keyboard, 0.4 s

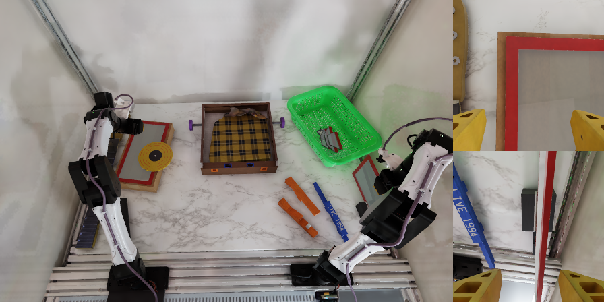R 511 796 334, -3 99 -9, 99 5 15, 43. L -400 867 652, 12 85 51, 99 -5 -14, 60. Camera 986, -1 85 52, 100 1 0

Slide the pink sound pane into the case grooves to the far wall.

R> a3 f19 s5 k1 j1
